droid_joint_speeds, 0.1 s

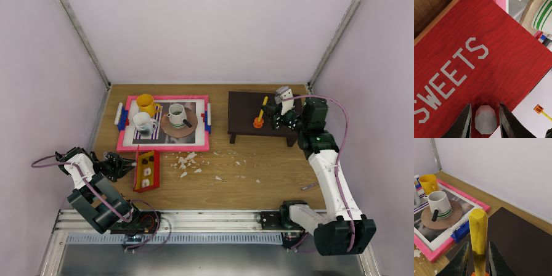R joints 3 60 59 -20 -34 -12, 330 -193 323, 75 59 -30, 62 -78 0, 10. L joints 45 72 44 -73 49 -14, 195 315 124, 44 -63 -63, 71 -18 68, 16. Camera -173 16 950, 51 0 -86, 0 -100 0

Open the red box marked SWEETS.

[0.00, 0.00, 0.00, 0.00, 0.00, 0.00, 1.00, 0.08, 0.10, 0.01, -0.05, 0.02, 0.04, 1.00]
